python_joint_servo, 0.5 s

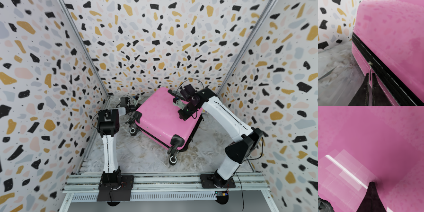R joints 30 105 111 -81 -8 -7, 323 -94 234, 15 24 -96, 63 -77 -9, 0. L joints 3 139 92 5 75 20, 526 162 90, 23 -96 -15, -90 -27 36, 5. Camera -58 63 802, 64 -2 -77, -1 -100 1
right.servo_j([0.528, 1.836, 1.934, -1.420, -0.131, -0.126])
right.gripper.move(0.000)
left.servo_j([0.045, 2.427, 1.611, 0.090, 1.317, 0.346])
left.gripper.move(0.005)

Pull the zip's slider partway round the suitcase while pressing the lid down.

right.servo_j([0.536, 1.886, 1.901, -1.449, -0.133, -0.122])
right.gripper.move(0.001)
left.servo_j([-0.052, 2.597, 1.958, -0.038, 1.129, 0.157])
left.gripper.move(0.000)
